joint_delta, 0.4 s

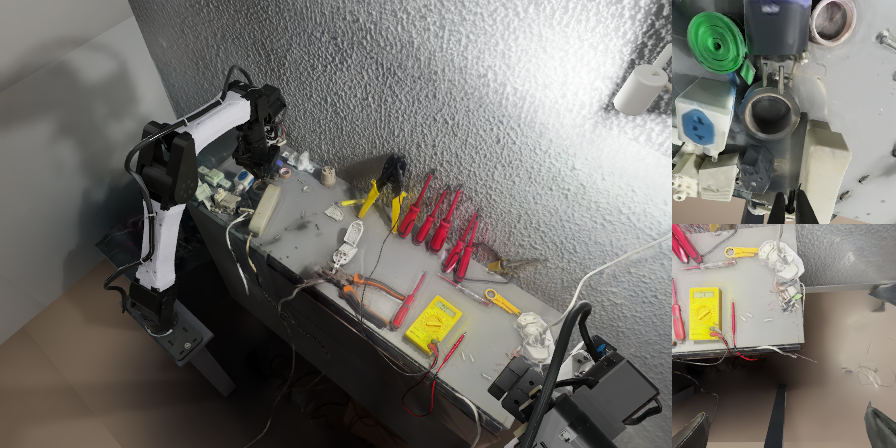R joints -14 78 99 -85 -7 -10, 274 -354 308, 46 2 -89, -1 -100 -3, 92. L joints 12 125 109 -78 1 -13, 399 396 90, -5 -2 -100, 43 -90 0, 5. Camera -19 -222 986, 41 35 -84, 66 -76 0

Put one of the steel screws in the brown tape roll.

L523517521512494559495
